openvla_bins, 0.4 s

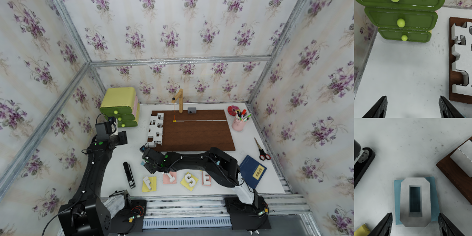R -155 260 854, -48 22 85, 61 -61 50, 59. L -323 102 809, -10 -8 99, 99 -13 9, 67. Camera 866, -2 -64 -77

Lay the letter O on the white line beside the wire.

127 132 132 128 128 128 158 128 128 128 128 128 128 181
